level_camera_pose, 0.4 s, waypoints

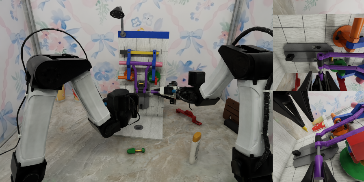R 95 319 724, -93 11 35, 7 -88 46, 14. L -7 325 683, 24 -1 97, 0 -100 -1, 22. Camera 484, 0 40 92, 100 -1 0
R524580431407511535507412546014 L498581421524499597500400499022

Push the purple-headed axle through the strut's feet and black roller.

R522580432406506534505405531000 L498581421524499597500400499021
